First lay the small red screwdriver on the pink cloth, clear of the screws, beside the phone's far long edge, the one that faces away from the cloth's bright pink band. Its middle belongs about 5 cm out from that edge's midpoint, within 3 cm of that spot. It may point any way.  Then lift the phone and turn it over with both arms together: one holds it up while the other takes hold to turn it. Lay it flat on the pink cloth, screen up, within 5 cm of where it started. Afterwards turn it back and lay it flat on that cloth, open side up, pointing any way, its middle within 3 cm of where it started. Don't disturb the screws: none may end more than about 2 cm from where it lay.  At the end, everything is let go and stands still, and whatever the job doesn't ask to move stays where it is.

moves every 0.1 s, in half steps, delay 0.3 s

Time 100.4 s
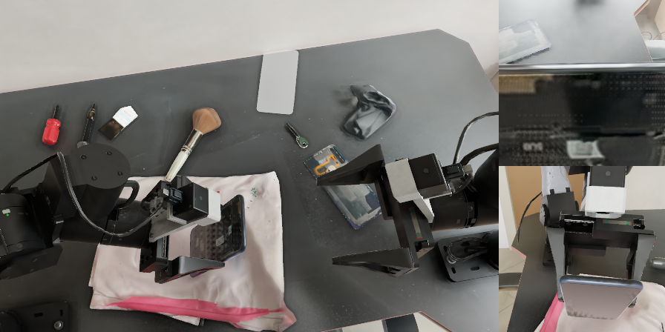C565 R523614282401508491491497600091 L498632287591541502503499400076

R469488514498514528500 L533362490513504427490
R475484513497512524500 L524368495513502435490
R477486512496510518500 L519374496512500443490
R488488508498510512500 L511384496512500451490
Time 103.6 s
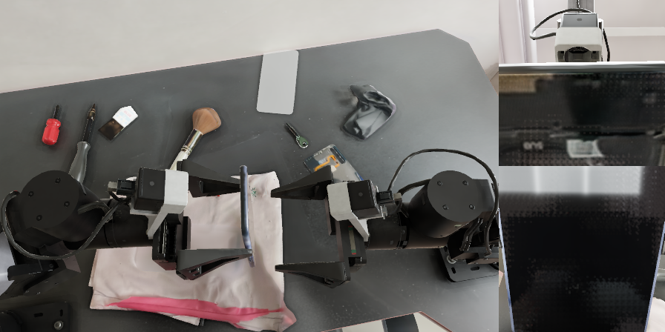C565 R507621282400500499499497600091 L506608285600491502502503400076

R472474498500498508500
R480476498500498508500
R488478498501498506500
R492480498501498506500
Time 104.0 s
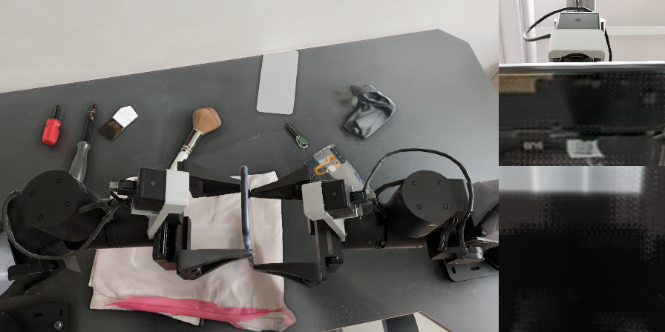C565 R503621282400499499499497600091 L506609285600492502502503400076

R495480497501498506500
R495480497501498506500
R495480497501498506500
R495482497501498506471
R496486497501498504471
R498494498502500502484
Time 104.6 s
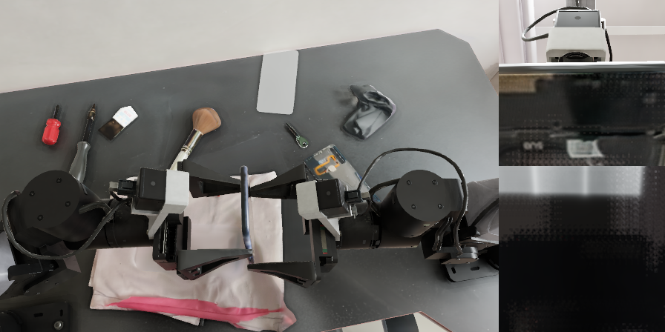C565 R502620282400498499499497600085 L506609285600492502502503400076

R498494500502500502487
R498494500502500502487
R498494500500500502487
R498494500
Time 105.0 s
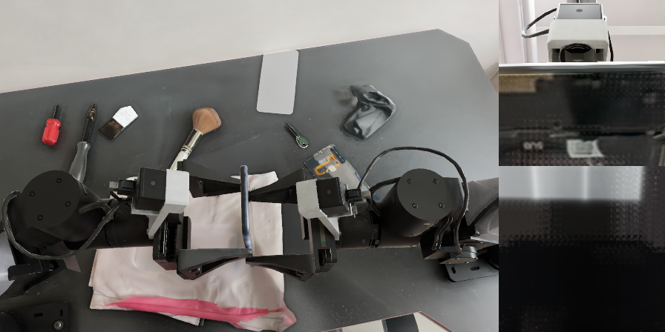C565 R501619282400497498498497600076 L506609285600492502503503400076

R498494500
R498494500
R498494500
R498494500
R498494500
R498494500
R498494500
R498494500
R498494500
R498494500
R498494500
R498494500
R498494500 L500502498500500500514
R498494500 L500502500500500500511
R500496500 L500502500500498500507
R505508503
R507512504
R507512504
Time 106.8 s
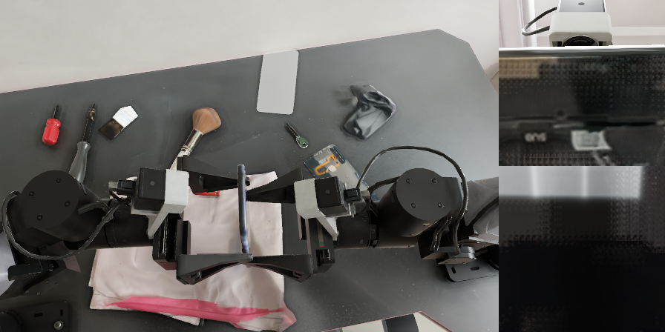C565 R500617281400495498498497600076 L506608285600491502503503400087

R507518504502500492490 L468504506500494502506
R505524505500502488490 L438506512500490502506
R499534504501502478490 L397508532497466504500
R495544505501502467490 L375512552494448507500
R484546509501504457490 L370522575492430511500
